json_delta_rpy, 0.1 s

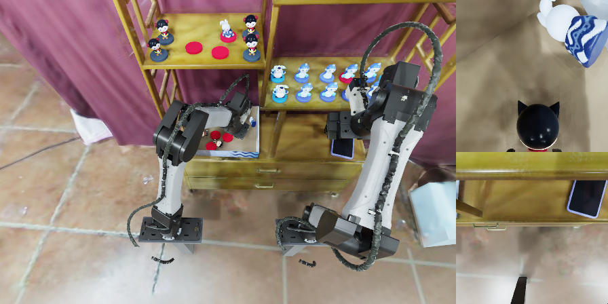R 197 -279 316, 46 0 -89, 0 -100 0, 93. L 409 3 23, 40 -17 -90, -51 -86 -6, 24. Camera -196 17 839, 52 3 -85, 2 -100 -2

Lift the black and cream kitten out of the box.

{"left": {"position": {"x": 0.1, "y": 0.4, "z": 0.2}, "rotation": {"roll": 0.1, "pitch": -0.1, "yaw": 0.0}, "grip": 0.19}}
